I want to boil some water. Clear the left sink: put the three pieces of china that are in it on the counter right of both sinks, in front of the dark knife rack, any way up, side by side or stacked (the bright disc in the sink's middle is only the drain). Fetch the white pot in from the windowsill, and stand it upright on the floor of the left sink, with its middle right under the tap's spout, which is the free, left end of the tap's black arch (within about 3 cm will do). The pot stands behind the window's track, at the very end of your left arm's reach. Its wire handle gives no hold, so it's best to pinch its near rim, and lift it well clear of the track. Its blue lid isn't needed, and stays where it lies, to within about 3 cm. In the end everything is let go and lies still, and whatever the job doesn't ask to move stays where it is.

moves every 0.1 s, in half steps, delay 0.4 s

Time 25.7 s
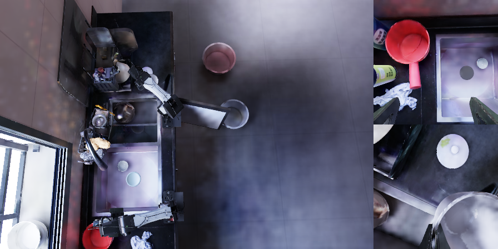C577 R429916415492595529586492550006 L403875201453588498497501600092

R504516637512516495494
R501524620512512495494
R498534608510510497494
R498534582508506499494
R499530566506502498494
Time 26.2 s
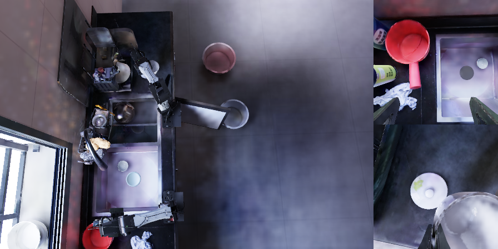C577 R428924445499595532591488539007 L403875201453588498497501600092

R501518548506502498494
R499510542506502500494
R500502534508502501494
R500498532508502503494
R500498526
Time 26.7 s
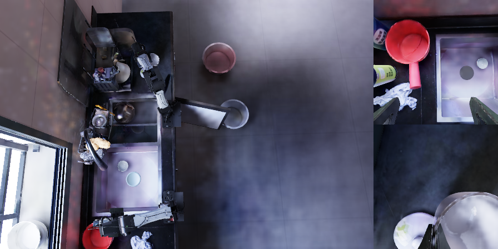C577 R426935462502594534593485534007 L403875201453588498497501600092

R501496520
R503498516
R501496514
R501498514
R501496514
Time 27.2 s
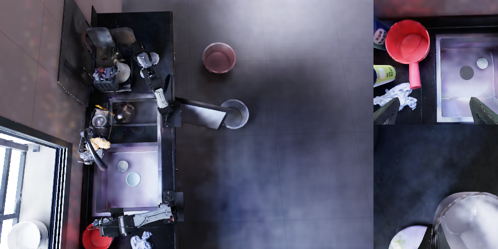C577 R426937466503593536593484534007 L403875201453588498497501600092

R501496514
R501496514
R501496514
R501496514
R501496512
R501498508
R502498504
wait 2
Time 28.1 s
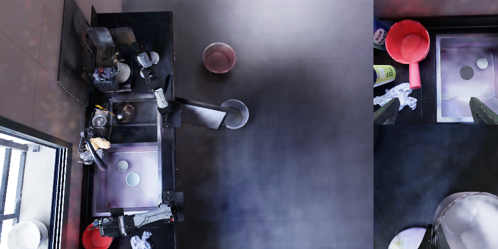C577 R426937467503593537593484534006 L403875201453588498497501600092

hold
hold
R498500496
R496500494
R496500494
R496498494
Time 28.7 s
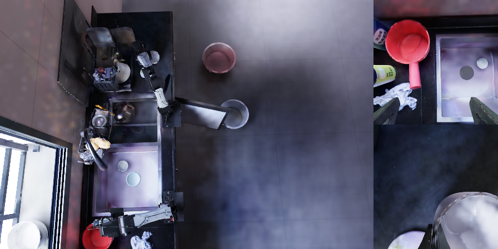C577 R426937468502593538593484533006 L403875201453588498497501600092

R496498494
R496500496498498500540
R496500494498498500540
R496500494498498500531
R496500494498500500507
R496500494
R496498494
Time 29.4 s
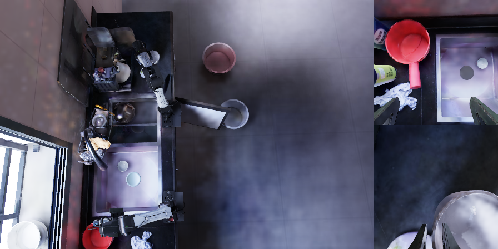C577 R427937469502593538593484533033 L403875201453588498497501600092

R496498494
R496498494
R494488498
R494476504
R489438513
R487408519
R491388491502496502500
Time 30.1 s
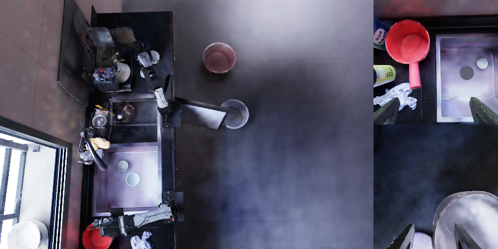C577 R427937469502593537593484533051 L403875201453588498497501600092

R495382460502494504500
R503424402496490504500
R503444370501486510500
R502476338497484510500
R504504324489482507500
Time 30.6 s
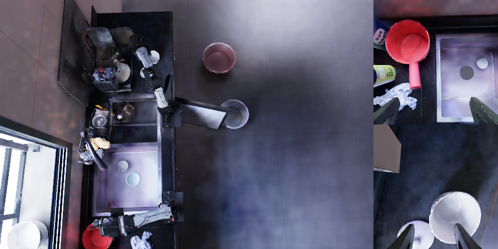C577 R426923469504594534593484533051 L403875201453588498497501600092

R508518324486484505500
R510520324486484505500
R510518324487484507500
R508518326489484507500
R506520328490484505500
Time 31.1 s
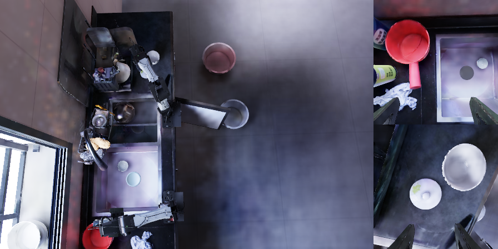C577 R429916443499595531590488542051 L403875201453588498497501600092

R504524330490484503500
R504526334490484501500
R506526336490486501500
R505524342492490499500
R505524348494492500500
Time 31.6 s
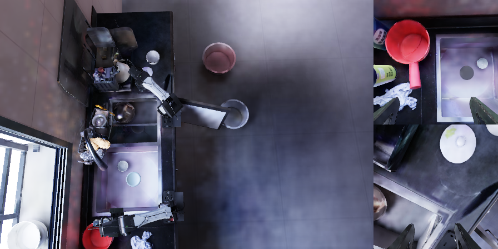C577 R429918407492597523582494557051 L403875201453588498497501600092

R502524356498494498500
R504526360500494496500
R496524363502492496494
R482512360502488502494
R470504356500482506495
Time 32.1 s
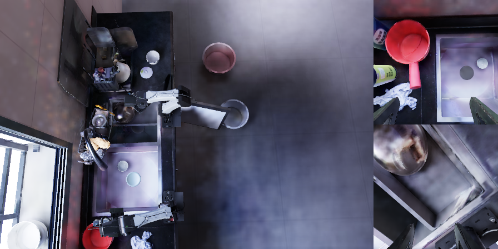C577 R426920370485598511563501578051 L403875201453588498497501600092

R468504355500476504500
R468510355502470504500
R470516356502464502500
R468524355504460504500
R468530357506458504500
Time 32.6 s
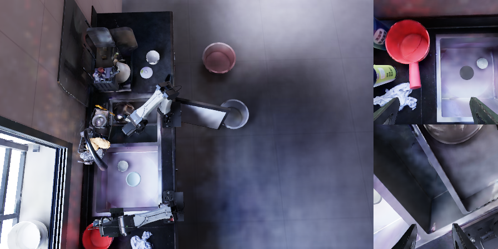C577 R423925337490599509547497588045 L403875201453588498497501600092

R464544361510452507494
R459554367511450509494
R454572382517450515500
R449586394523450520500
R446604414528450524500
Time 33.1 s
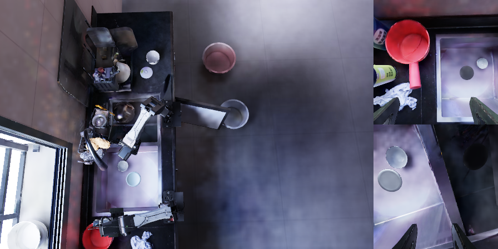C577 R415930305488599506526497597043 L403875201453588498497501600092

R443616430532452528500
R442618446534456530500
R441612452534458530500
R446592466528466526500
R453574479523472522500
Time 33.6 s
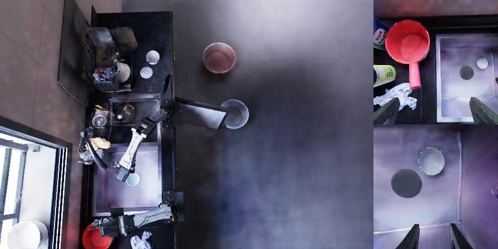C577 R404950279480597510499489599039 L403875201453588498497501600092

R465546491515480517500
R472526498511486513500
R484508503509490511500
R490500501507492509500
R492498505508494507500
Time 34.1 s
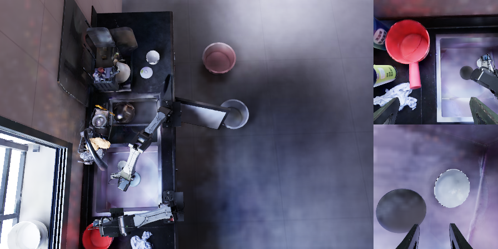C577 R394974271466592518482474595039 L403875201453588498497501600092

R494498506506496506500
R494500506506496506500
R495500508508496507500
R495500508508496507500
R495500508508496507500
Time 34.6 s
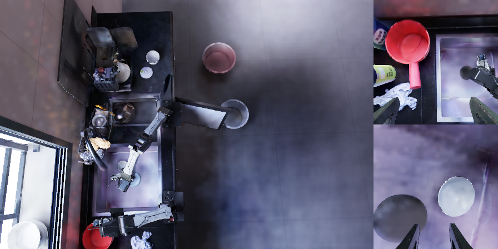C577 R393976269463591518479473594039 L403875201453588498497501600092

R495500508508496507500
R495500508508496507500
R495500508508496505500
R498502506506496504500
R500502504
R502502504
R502502504
R504502504
R504502504
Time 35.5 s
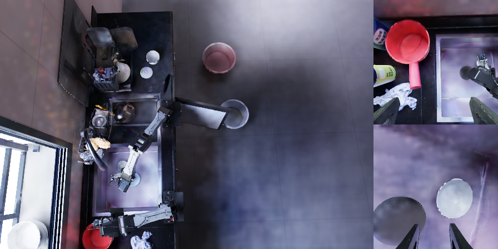C577 R392976270461590519479471593039 L403875201453588498497501600092

R504502504
R504502504
R504502504
R504502504
R497512508
R493522512
R484544521
R478566532506500496500
R475574540508500495500
R477570540508502495500
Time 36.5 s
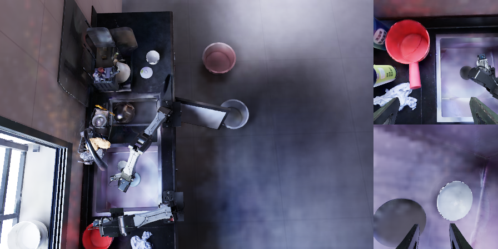C577 R391976269459590518479472594039 L403875201453588498497501600092

R484552531506500496500
R491538519
R495522514504500496461
R499514514504500496461
R497508510502502498486
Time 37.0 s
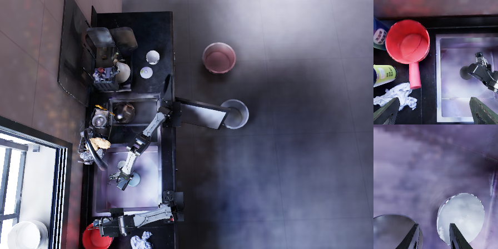C577 R386986272459589518479471593039 L403875201453588498497501600092

R497508508
R499508508
R499508508
R499508508
R499508508
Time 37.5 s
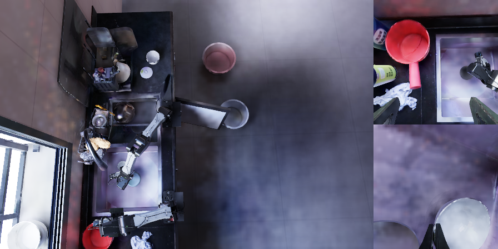C577 R385989273459589519478469593005 L403875201453588498497501600092

R499508508
R499508508
R499508508
R500508506
R500508506
R500508506
R502508506
R502508506
R502508506
R502508504
R504508504
R504494504
R504482504
R504442502
R504404502
R518354497490502501496
R525306480477504508496
R538278473467508514496
R550280471463510517496
R575298483465510514496
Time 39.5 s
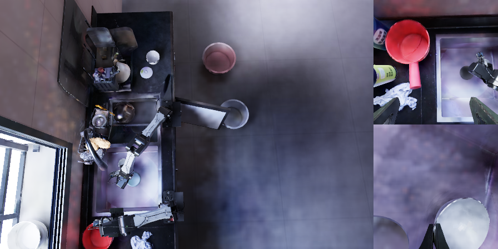C577 R388988278464590525477465591005 L403875201453588498497501600092

R589318492467510512496
R591332514467518510496
R586334534465524510496
R577350568467532510496
R570364591467538512496
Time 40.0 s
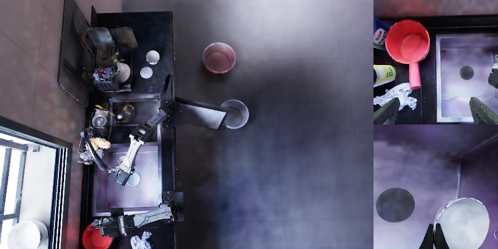C577 R396954279461591515483476596005 L403875201453588498497501600092

R560390617473544510496
R553410630475548508496
R542432639479550509496
R536446647481552509496
R523460654483554507496
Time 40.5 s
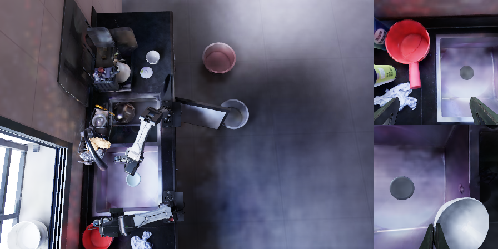C577 R411928292460591510499489599005 L403875201453588498497501600092

R519468658485556507496
R517478658488554505496
R519484656490550503496
R521492656492548501496
R523496654494544502496
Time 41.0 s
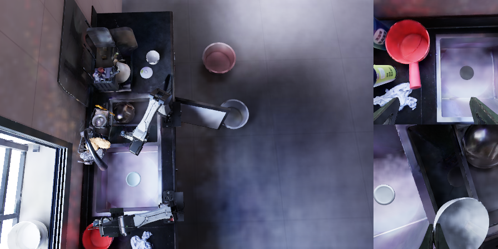C577 R419918323463591517530495595005 L403875201453588498497501600092

R525500654498538500496
R527504652500532496496
R529508650505526490496
R532514647507518486496
R534524643509510483496
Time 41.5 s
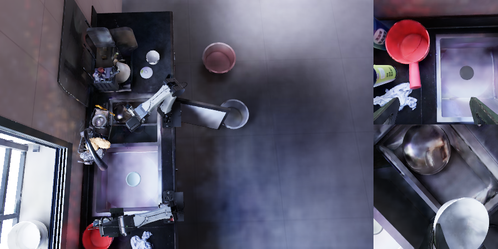C577 R422917358472592526567499575005 L403875201453588498497501600092

R538530639510504479496
R545542630512496469496
R545552624513492463496
R538564609513490463496
R531564602512490467496
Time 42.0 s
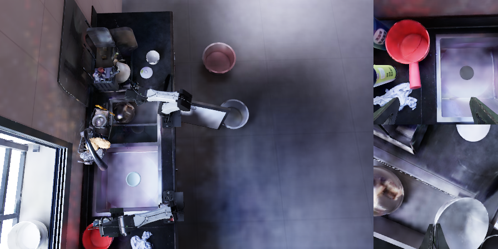C577 R427919393488593535589494546005 L403875201453588498497501600092

R519554578510490477496
R508546555507490484496
R504534534505490490496
R500526526505492492496
R501518518504494494496
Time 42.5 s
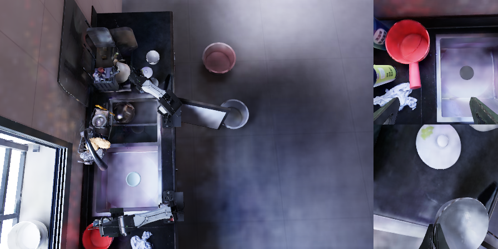C577 R432933418506591540589477540005 L403875201453588498497501600092

R501512514506496496496
R504504506504496498496
R504504500
R504504496
R504504494
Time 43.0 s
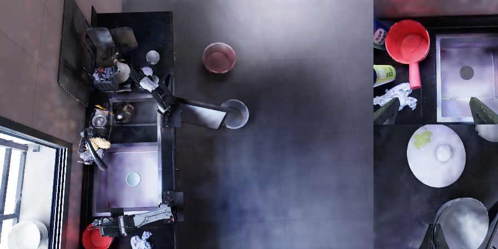C577 R432941426509591541586472543005 L403875201453588498497501600092

R504504494
R504504494
R504504494
R504504494
R504504494
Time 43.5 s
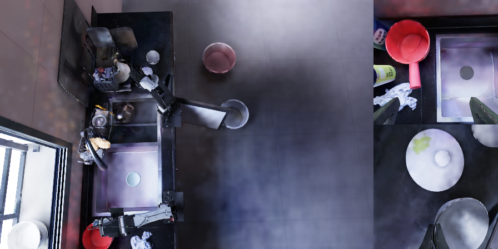C577 R432941427509590543585471543005 L403875201453588498497501600092

R502504494
R503504492
R503504492
R503504492
R503504492500500500540 L490496497494504502500
R503504492500500500540 L480490495490508503500
R496486502500500502526 L449478486473518508491
R487466513 L423464479461528513491
R482440521 L402452469445538516486
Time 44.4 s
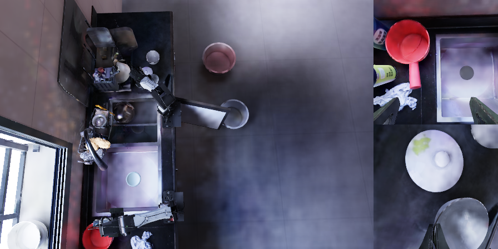C577 R432941427509590543585470543012 L403875201453588498497501600092

R472412532507500509500 L392446462433544517490
R468392534511500511500 L387444460424548519486
R470386528511500511500 L387444460421550516490
R474386524511500511500 L386446462421552514487
R476390522511500511500 L382448464419552514491
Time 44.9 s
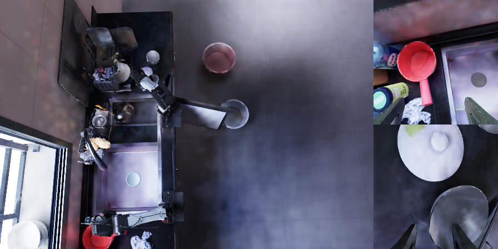C577 R434940425513591539584469544045 L389870198444582491511518598077

R479408519511500513500 L378454467419552514489
R481424517513500513500 L376460469417552512493
R485444513511500511500 L374474473421550510494
R487456511509500509500 L371484479423548511500
R487462511509500509500 L389496484435542507500
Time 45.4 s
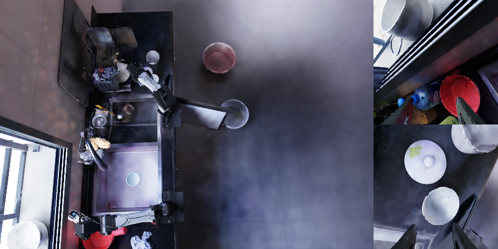C577 R433924427514591538584469544045 L362859191425562477531563571056

R485462511509500509500 L407502487446538504500
R485462511509500509500 L437498489460528503500
R485462513509500509500 L456490493472520506500
R485462513509500509500 L478486496482514505500
R487464511509500509500 L488486495490508503500
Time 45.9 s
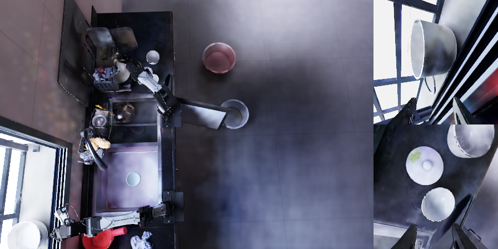C577 R432921427513591539584469544045 L335855187412543478537589526049

R487464511509500509500 L492490493496506504500
R487466511509500509500 L493494491
R487464511509500509500 L493498491
R487464511509500509500 L493500491
R487466511509500509500 L493500491
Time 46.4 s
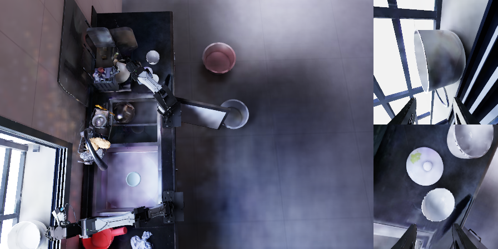C577 R432921428513591540584469544045 L329855187410538481537592508049

R487464511509500509500 L495500492
R487466511507500509500 L495500492
R487466511509500509500 L495500492
R487464511509500509500 L495500492
R487464511507498509500 L495500492
R487464511509500509500 L495500492
R487464511509500509500 L483506489500500500500
R487464511509500509500 L473512486
R487464511509500509500 L451530484500500496500
R487466511509500509500 L437542480500500494500
R489470509508500507500 L441546482
